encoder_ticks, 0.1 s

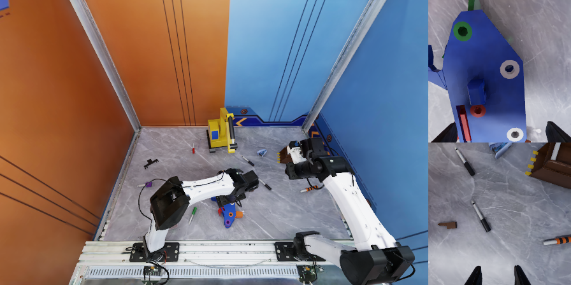R joints 6 67 70 -65 -1 -2, 267 -274 219, 47 6 -88, 14 -99 0, 30. L joints -62 112 88 -62 -10 -81, 207 -12 72, 19 6 -98, 34 -94 1, 82. Camera -128 55 874, 65 0 -76, 0 -100 0
2117,2812,2847,1308,2034,2025,30,1343,3328,3044,1342,1929,1126,82

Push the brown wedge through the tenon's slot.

2117,2812,2847,1308,2034,2025,31,1349,3247,3009,1444,1939,1375,56
